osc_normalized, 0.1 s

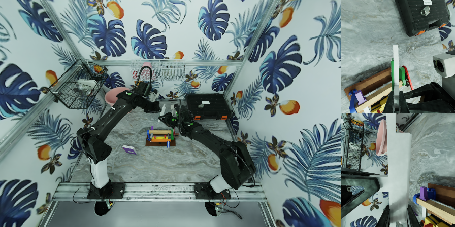R 376 -3 217, 47 79 -39, 6 -47 -88, 23. L 415 10 253, 30 -54 -79, -31 -84 46, 7. Camera -56 -61 808, 63 0 -78, 0 -100 0

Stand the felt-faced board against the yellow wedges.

[0.000, 0.000, 0.000, 0.000, 0.000, 0.000, 1.00, -0.002, -0.003, 0.002, 0.000, 0.000, 0.000, 1.00]
